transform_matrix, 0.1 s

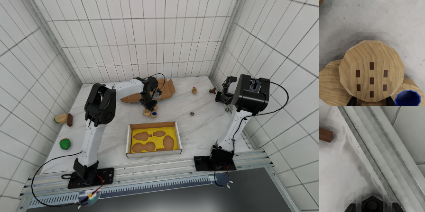R 412 -524 14, 43 -26 -86, -51 -86 0, 38. L 374 -1 39, 13 -14 -98, -74 -67 0, 28. Camera -164 -1 675, 66 -7 -75, -11 -99 0
right matrix: 0.742 -0.514 0.431 0.412 -0.441 -0.858 -0.262 -0.524 0.505 0.004 -0.863 0.014; gripper: 0.038
left matrix: 0.656 -0.743 0.130 0.374 -0.730 -0.669 -0.139 -0.001 0.190 -0.004 -0.982 0.039; gripper: 0.028

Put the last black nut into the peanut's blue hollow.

right matrix: 0.738 -0.512 0.441 0.415 -0.439 -0.859 -0.263 -0.524 0.513 0.001 -0.858 0.016; gripper: 0.032
left matrix: 0.658 -0.744 0.115 0.373 -0.733 -0.668 -0.125 0.001 0.170 -0.002 -0.985 0.037; gripper: 0.017
